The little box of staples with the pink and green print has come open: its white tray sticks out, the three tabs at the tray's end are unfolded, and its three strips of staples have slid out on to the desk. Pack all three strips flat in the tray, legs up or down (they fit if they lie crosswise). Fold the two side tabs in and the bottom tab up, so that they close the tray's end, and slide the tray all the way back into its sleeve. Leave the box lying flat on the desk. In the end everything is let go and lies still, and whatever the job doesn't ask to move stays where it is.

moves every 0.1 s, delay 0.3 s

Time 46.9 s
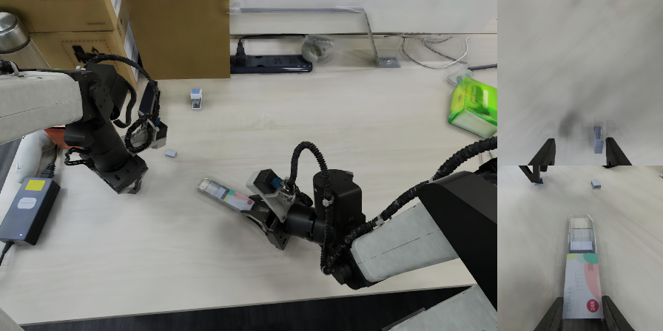C559 R504635306424546545552501586031 L447635319502600502580499440039

L501499499500500500492
L501499500500500500492
L501499499500500500493
hold
hold
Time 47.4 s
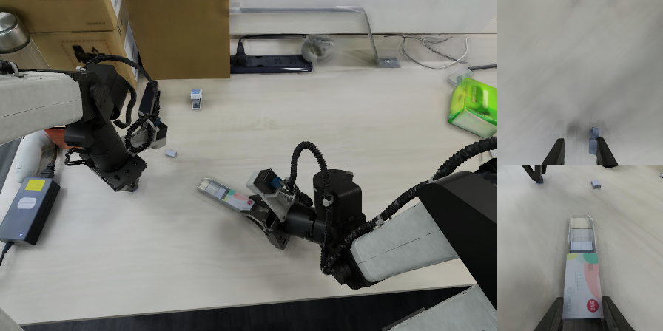C559 R504635306424546545552501586031 L447635319502600502580499440024

hold
hold
hold
L501499500500500500512
L501499500500500500512
L501499500500500500507
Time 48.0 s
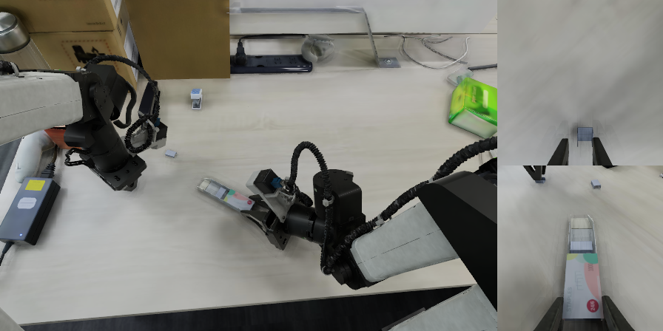C559 R504635306424546545552501586031 L447635319502600502580499441020

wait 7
L501501499
L503504499499501500500
L503505498
L502507498498501500500
L500508497497500500500
